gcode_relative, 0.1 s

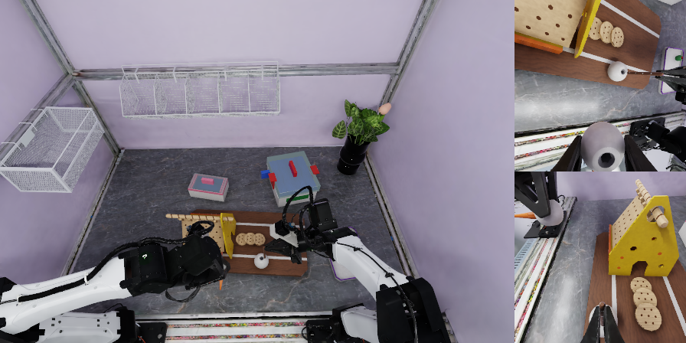R 204 -97 136, 1 93 -37, 100 -2 -3, 5. L 130 36 176, 33 -42 -84, 12 -87 48, 37. Camera -118 -63 881, 64 -1 -77, -2 -100 -1

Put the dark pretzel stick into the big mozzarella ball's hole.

T1 G91 G1 X-0.3 Y0.1 Z-0.4 A0.0 B0.0 C0.0 S0.0
T2 G91 G1 X0.0 Y0.0 Z0.0 A0.0 B0.0 C0.0 S0.0
